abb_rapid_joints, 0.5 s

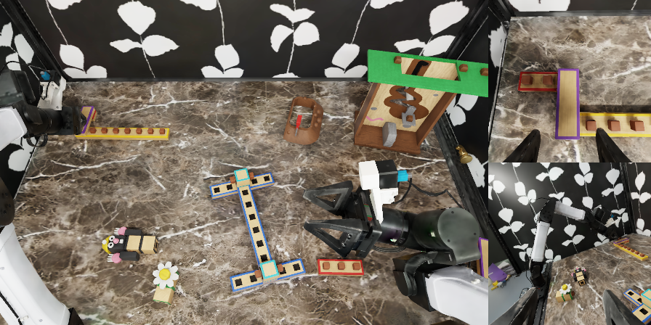R joints 13 71 12 78 -67 39, 203 -99 244, 16 98 14, 93 -10 -37, 65. L joints 21 123 90 -18 13 17, 527 460 74, 64 0 -77, -1 -100 -1, 56. Camera 1 5 712, 53 1 -85, 0 -100 -1
T_ROB_R: MoveAbsJ [13.0,70.7,11.7,78.4,-66.9,39.0], vmax, fine, tool0;
T_ROB_R: g_MoveTo 64.9;
T_ROB_L: MoveAbsJ [20.6,123.4,89.7,-18.0,12.9,16.6], vmax, fine, tool0;
T_ROB_L: g_MoveTo 55.7;

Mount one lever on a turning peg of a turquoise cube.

T_ROB_R: g_MoveTo 65.3;
T_ROB_L: MoveAbsJ [20.4,123.3,91.3,-15.5,14.6,16.1], vmax, fine, tool0;
T_ROB_L: g_MoveTo 57.1;
